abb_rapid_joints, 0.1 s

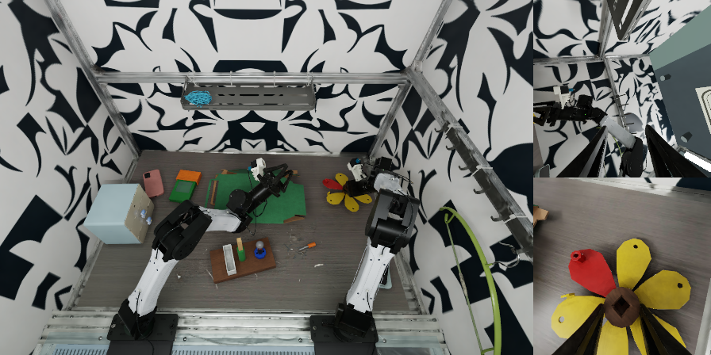R joints -21 129 98 -34 -25 -32, 511 -418 55, 49 27 -83, 32 -94 -12, 45. L joints -43 136 82 84 14 -97, 423 -133 274, 46 -74 49, -27 41 87, 53. Camera -114 -63 914, 62 0 -78, 1 -100 1
T_ROB_R: MoveAbsJ [-20.6,129.1,97.6,-34.4,-25.4,-31.8], vmax, fine, tool0;
T_ROB_R: g_MoveTo 44.8;
T_ROB_L: MoveAbsJ [-42.5,135.8,82.3,84.2,14.2,-96.9], vmax, fine, tool0;
T_ROB_L: g_MoveTo 53.0;

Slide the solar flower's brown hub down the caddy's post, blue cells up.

T_ROB_R: MoveAbsJ [-20.3,129.7,97.9,-34.0,-24.8,-31.8], vmax, fine, tool0;
T_ROB_R: g_MoveTo 0.0;
T_ROB_L: g_MoveTo 54.4;
